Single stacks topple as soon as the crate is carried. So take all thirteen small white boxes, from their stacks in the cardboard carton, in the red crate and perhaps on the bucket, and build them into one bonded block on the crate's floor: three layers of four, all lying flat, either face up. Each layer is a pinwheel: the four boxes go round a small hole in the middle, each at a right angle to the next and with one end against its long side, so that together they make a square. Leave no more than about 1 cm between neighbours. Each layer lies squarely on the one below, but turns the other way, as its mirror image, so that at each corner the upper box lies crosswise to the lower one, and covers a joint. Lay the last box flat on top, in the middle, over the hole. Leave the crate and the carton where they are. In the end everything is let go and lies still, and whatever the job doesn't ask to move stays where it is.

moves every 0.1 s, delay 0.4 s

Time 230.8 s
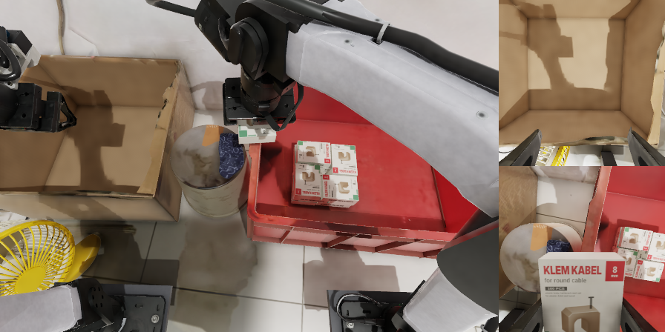C565 R503604322497596529600501506065 L412602319501593536600500497083

R531510501501500501490
R540514501500501500490
R529509500
R526512500499500500490
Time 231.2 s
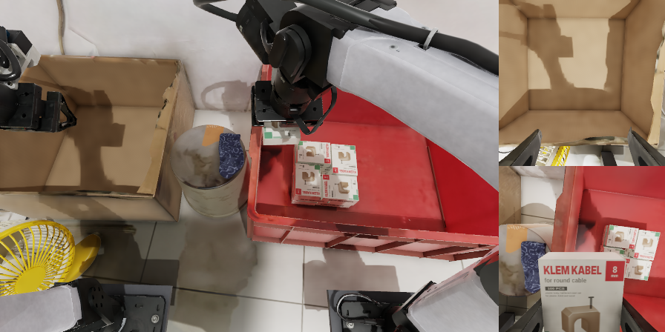C565 R515606322499596529600501503065 L412602319501593536600500497083

R527517501500500500490
R536522501499501499490
R527515500
R523518499498499500490
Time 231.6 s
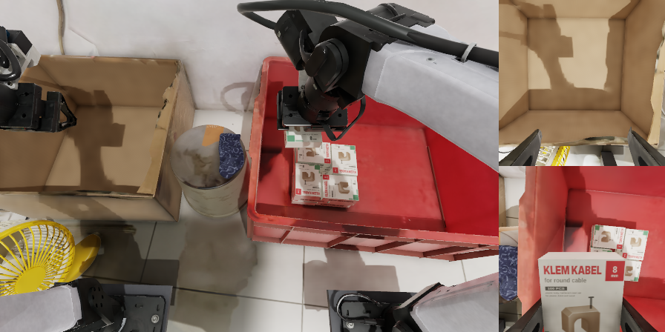C565 R526610323499595530600501500065 L412602319501593536600500497083

R522522501499499501490
R529529500498501500490
R521522498
R518524497497500500490
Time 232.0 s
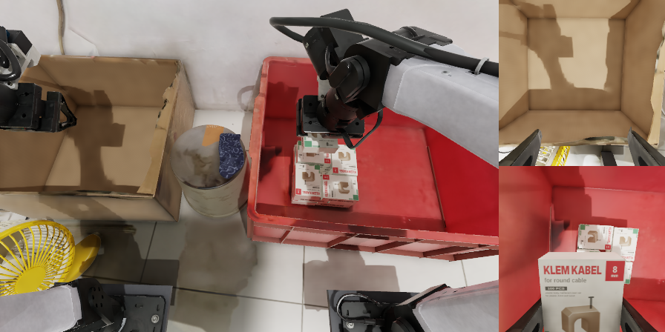C565 R536617323501596529600500496065 L412602319501593536600500497083

R517530499498500500490
R522539498496501499490
R517531496495500499490
R512537495495500499490
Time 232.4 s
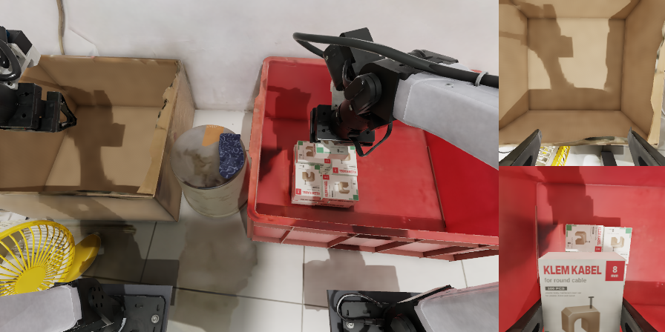C565 R543624324502596529600500494065 L412602319501593536600500497083

R508540496496500500490
R509544494494501500490
R509541492493501499490
R507530494494500499490
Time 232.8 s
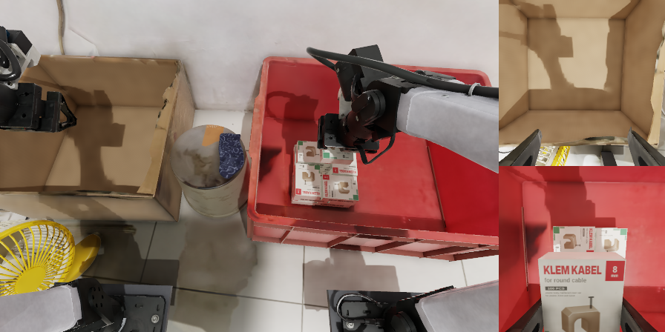C565 R548631324503595530600500491065 L412602319501593536600500497083

R504525495495500500490
R503524496496500500490
R503525495496500500490
R503524493495499500490
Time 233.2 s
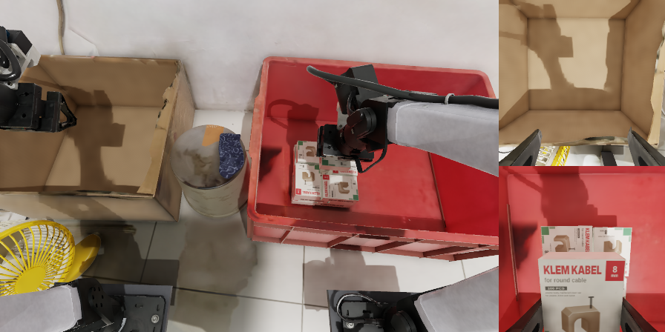C565 R551641325504596529599499489065 L412602319501593536600500497083

R503522493496499500490
R503521494496499500490
R503521494495500500490
R503521494495500500490
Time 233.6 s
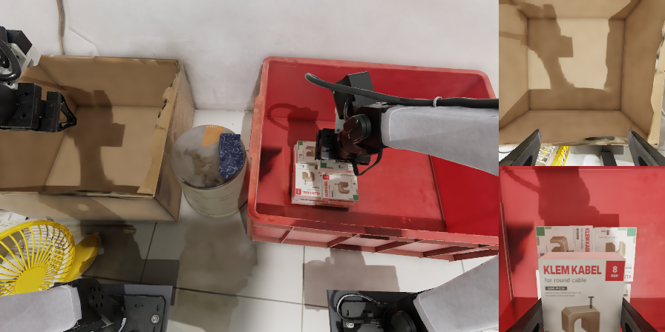C565 R551645325504596529599499489065 L412602319501593536600500497083

R503517494496500500490
R503514494496500500490
R503513494496500500490
R503512495496500500490
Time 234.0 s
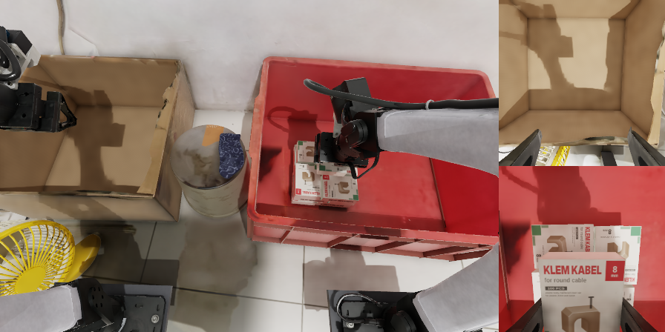C565 R551649325504596529599499489065 L412602319501593536600500497083

R503512495496499500490
R503512495496499500490
R502510496497499500490
R501505497
R500502499
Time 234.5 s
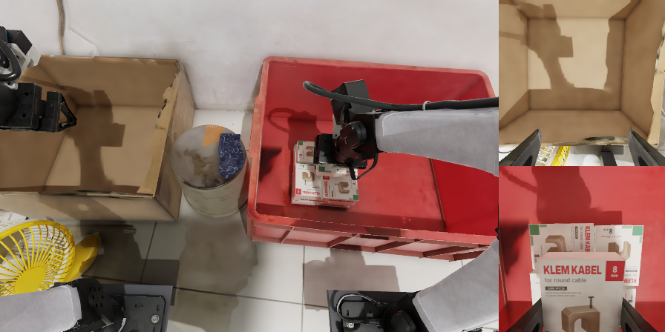C565 R551650325504596529599499489065 L412602319501593536600500497083

hold
hold
R500506500
R500511500
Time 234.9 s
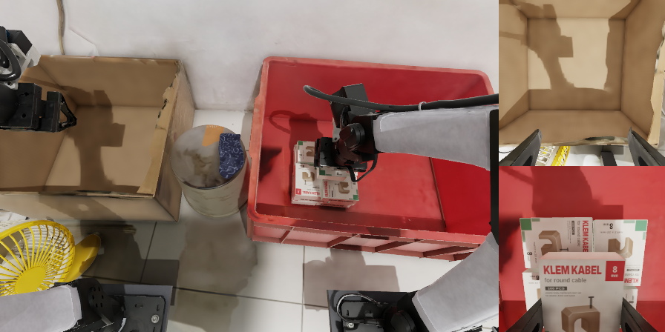C565 R552652323504597526599499490065 L412602319501593536600500497083

R501514498
R501513497
R501510499
R500508500
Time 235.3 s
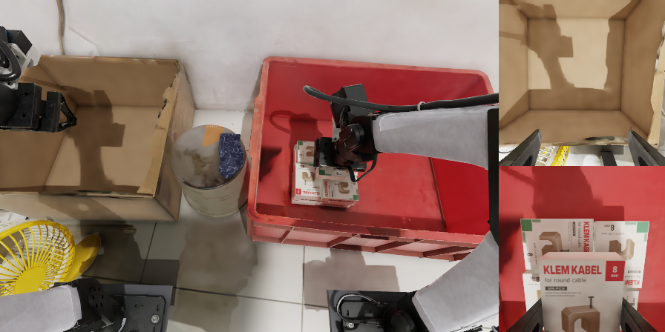C565 R551653324503596527600499490065 L412602319501593536600500497083

R500509499
R500509499
R500507498
R500503498
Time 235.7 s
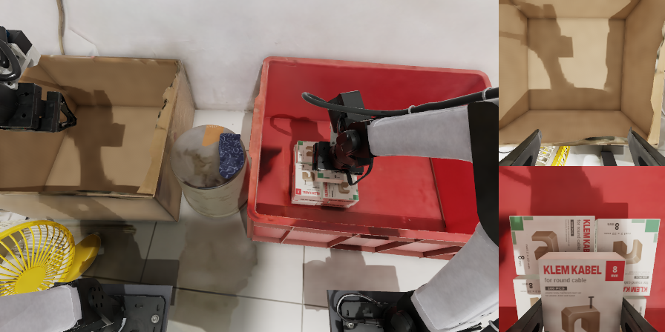C565 R552657324504596526600499490065 L412602319501593536600500497083

hold
hold
hold
R500499501501500500520
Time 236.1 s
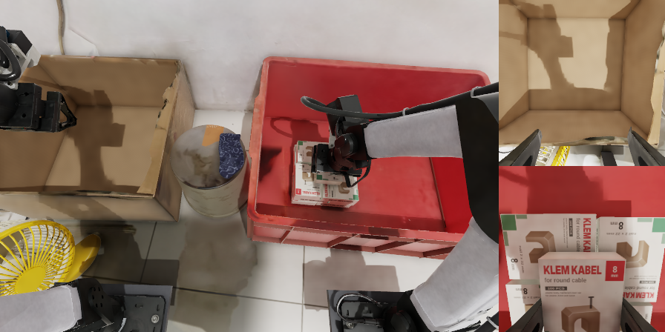C565 R552660324504597526600499490065 L412602319501593536600500497083

R500498502501501500520
R499490506504500500513
R498481510506500501500
R498469510507500501500
R498458510507500501500
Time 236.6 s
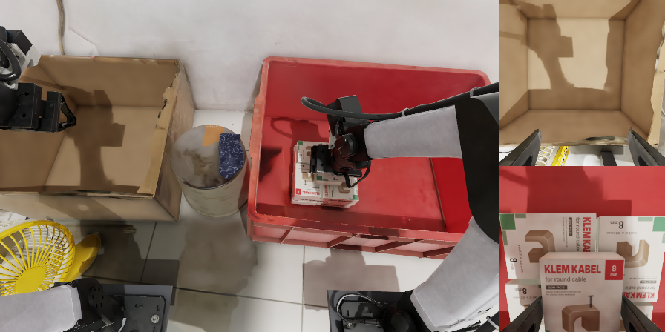C565 R552660324504597526600499490077 L412602319501593536600500497083

R498450509507500501500
R497448511507500501500
R496442507508500501500
R496436501509501501500
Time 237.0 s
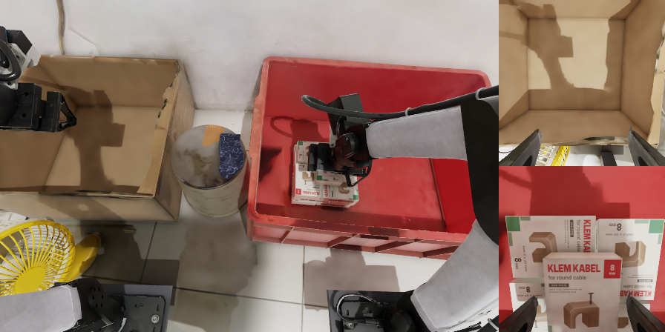C565 R552657324503596527600499490084 L412602319501593536600500497083

R496432497509501501500
R496430499510501500500
R495435499510501500500
R495440498510501499500
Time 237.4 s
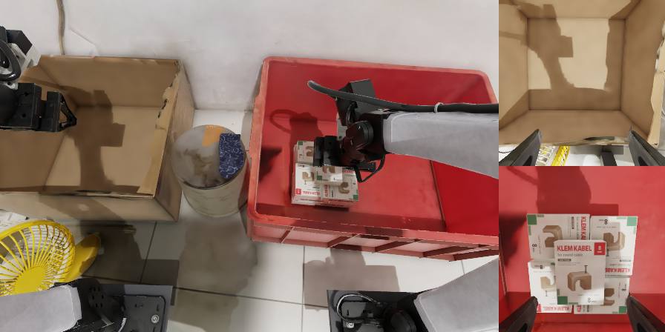C565 R552645321503596526600499490084 L412602319501593536600500497083

R496457501509502499500
R497471506508502500500
R498481507506502500500
R498484506505502500500
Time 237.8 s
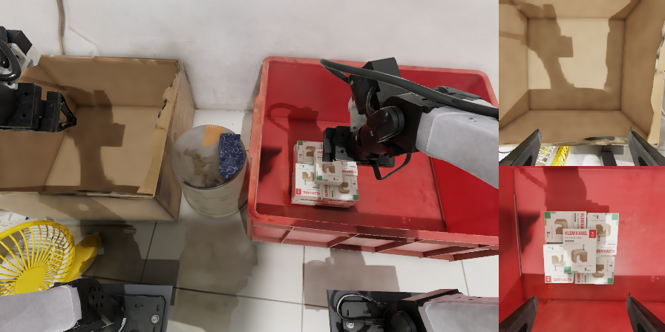C565 R552630317503596529600499491084 L412602319501593536600500497083

R498484506505502500500
R498484506505502500500
R498485505505502500500
R499489504503501500500
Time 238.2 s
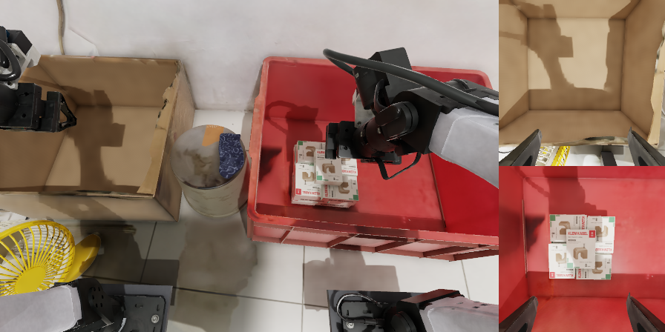C565 R552623316504595532600499491084 L412602319501593536600500497083

R500495502
hold
hold
hold
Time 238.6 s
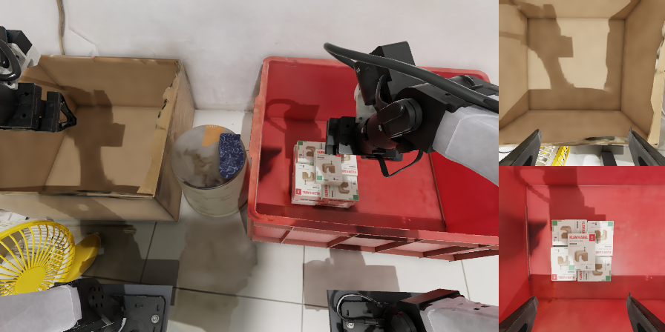C565 R551620317504593535599499490084 L412602319501593536600500497083

hold
hold
hold
hold
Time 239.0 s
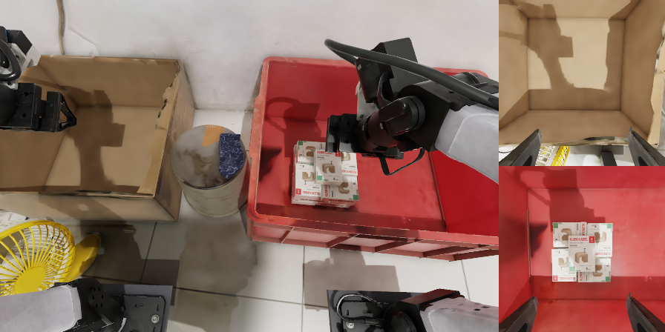C565 R551619317504593536599499489084 L412602319501593536600500497083

hold
hold
hold
hold
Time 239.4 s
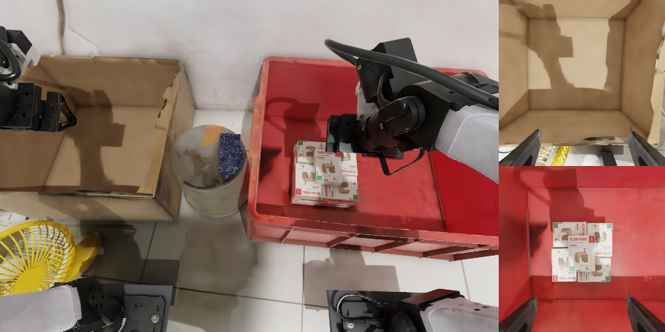C565 R551619317504593536599499489084 L412602319501593536600500497083

hold
hold
hold
hold
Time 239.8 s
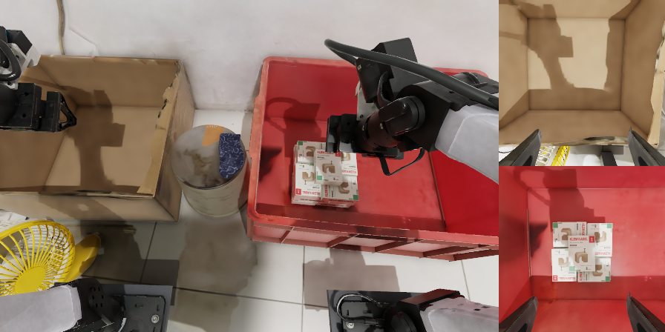C565 R551619317504593536599499489084 L412602319501593536600500497083

done
